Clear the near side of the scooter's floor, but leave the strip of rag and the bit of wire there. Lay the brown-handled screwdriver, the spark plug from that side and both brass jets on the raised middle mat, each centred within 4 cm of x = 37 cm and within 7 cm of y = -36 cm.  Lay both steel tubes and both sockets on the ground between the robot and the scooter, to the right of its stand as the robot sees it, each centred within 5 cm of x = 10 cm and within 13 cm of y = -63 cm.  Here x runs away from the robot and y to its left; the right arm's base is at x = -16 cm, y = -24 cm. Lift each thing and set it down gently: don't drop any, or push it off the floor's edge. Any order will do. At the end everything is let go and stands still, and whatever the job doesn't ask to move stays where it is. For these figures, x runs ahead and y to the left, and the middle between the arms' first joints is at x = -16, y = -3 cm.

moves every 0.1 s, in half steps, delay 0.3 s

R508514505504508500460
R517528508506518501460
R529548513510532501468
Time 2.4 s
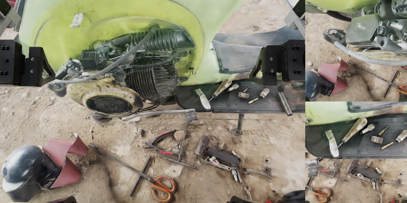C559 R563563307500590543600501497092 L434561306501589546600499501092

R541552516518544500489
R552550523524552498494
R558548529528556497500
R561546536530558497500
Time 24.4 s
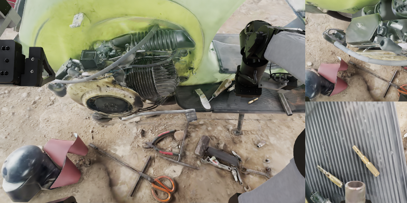C559 R579610328535593512477521405019 L434561306501589546600499501092

R539496469507468493490
R544500478513466491490
R553508465515464491490
R548492480515472489490
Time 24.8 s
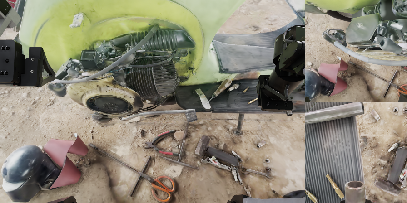C559 R587607315533594514487519403019 L434561306501589546600499501092

R547494496517470487490
R550506500519468486490
R557522489517466487490
R551506497515474487490
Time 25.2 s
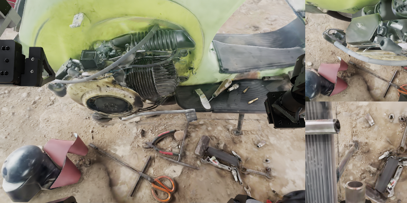C559 R593613306529594517498519402019 L434561306501589546600499501092

R551502511519470486490
R557508517520468484490
R566528504517468485490
R555516509513474485490
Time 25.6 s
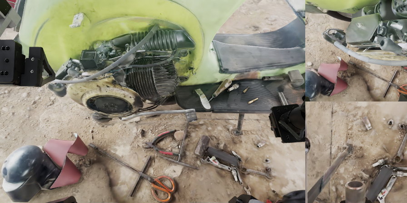C559 R599620300526594522508520402019 L434561306501589546600499501092

R557522515513472485490
R560526519513470485490
R571540514513470487490
R559528513511476487490
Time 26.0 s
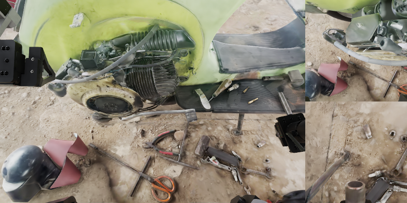C559 R606627297524593528518524405019 L434561306501589546600499501092

R559526519513474485490
R564528524514472483490
R577542519513470485490
R564524520511476485490
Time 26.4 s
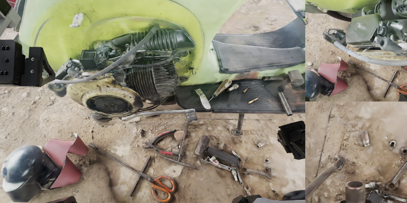C559 R612636296521593531527525407019 L434561306501589546600499501092

R572516531514476483490
R585512540516474477490
R597528539516474479490
R580516529514480481490
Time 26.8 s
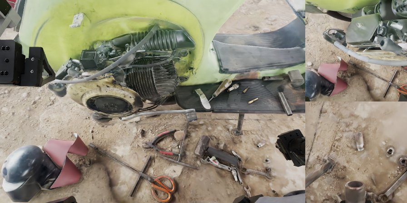C559 R617646293515593533535526410019 L434561306501589546600499501092

R575518533512478481490
R579522537514476481490
R589538538512476481490
R572526529512482483490
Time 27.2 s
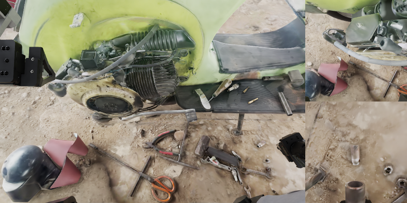C559 R624655294513592537543528414019 L434561306501589546600499501092

R566528530509482485490
R565534538512482483490
R572548543512480483490
R557532531509486485490
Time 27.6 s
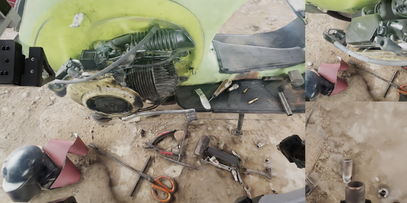C559 R630664296511591539551528419019 L434561306501589546600499501092

R550526529509488487490
R548518528509490487490
R549522531509492485490
R542522526509494487490
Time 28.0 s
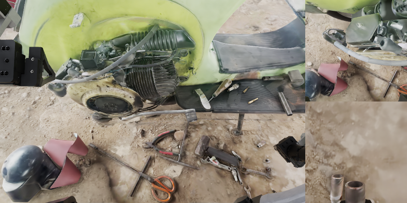C559 R634673298509591540557529423019 L434561306501589546600499501092

R536518523509496489490
R536506523509496489490
R538500524509496487490
R538498524509496487490
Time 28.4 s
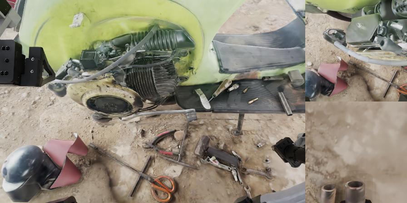C559 R636679299509591541559528424019 L434561306501589546600499501092

R536502523509498489490
R534506523509498489490
R532506521509498489490
R532504521509498491490
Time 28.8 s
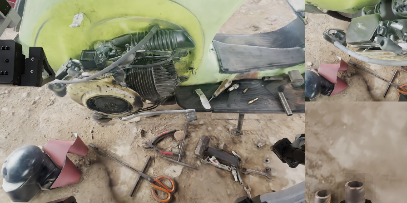C559 R636682300509591541559528424019 L434561306501589546600499501092

R532498523509498491490
R532494523507498489490
R528494519507498491490
R526494518507498491490
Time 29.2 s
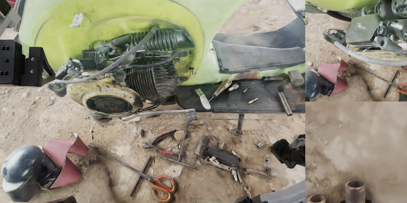C559 R637684300509591541559528425019 L434561306501589546600499501092

R526494518507498493490
R526494518507498493490
R523494516505498492490
R513496511503498494490
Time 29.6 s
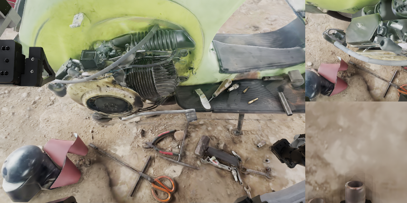C559 R637684300510590542560528425019 L434561306501589546600499501092

R509496507
R507496507
R508496505
R504496504
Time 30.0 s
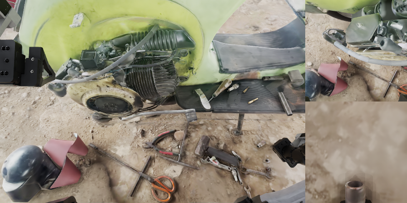C559 R640684302512589543560528425019 L434561306501589546600499501092

hold
hold
hold
R500498500502500500514
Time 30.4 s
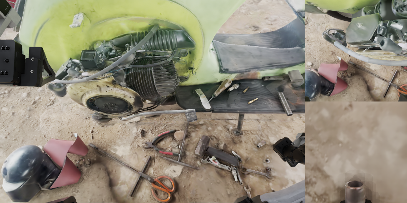C559 R641684302513589544561528426019 L434561306501589546600499501092

R500498500502500500514
R500498500500500500511
hold
R498474500
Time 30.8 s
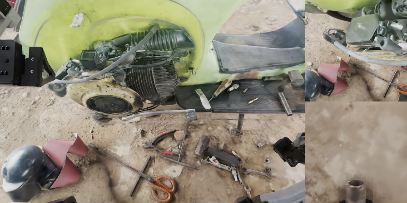C559 R641684302513589544561528426026 L434561306501589546600499501092

R500448500
R493408491
R487368485500504498500
R472348475502506496500
R455354470501506494500
